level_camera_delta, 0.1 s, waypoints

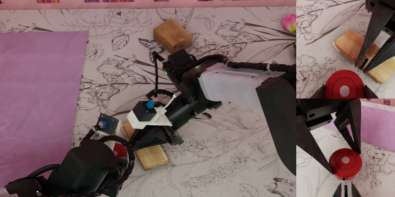R -56 650 290, -81 39 -43, -48 -1 88, 13. L -98 643 262, 28 68 68, 92 0 -39, 50. Camera 703, -4 85 53, 100 4 0

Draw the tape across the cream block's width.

R500500500501500499487 L500500499500500500459
